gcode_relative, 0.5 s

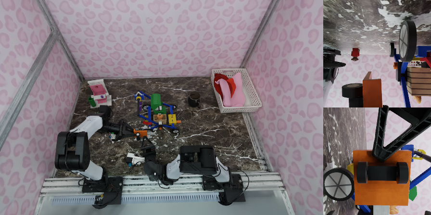R 185 88 115, 96 28 -6, 7 -3 100, 83. L 238 153 117, -1 -85 -52, 100 2 -6, 16. Camera -178 11 986, 55 -1 -83, -2 -100 0

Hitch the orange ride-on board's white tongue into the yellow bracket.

T1 G91 G1 X-3.0 Y-0.7 Z0.4 A0.0 B0.0 C0.0 S83.7
T2 G91 G1 X0.3 Y0.0 Z0.0 A0.0 B0.0 C0.0 S0.0
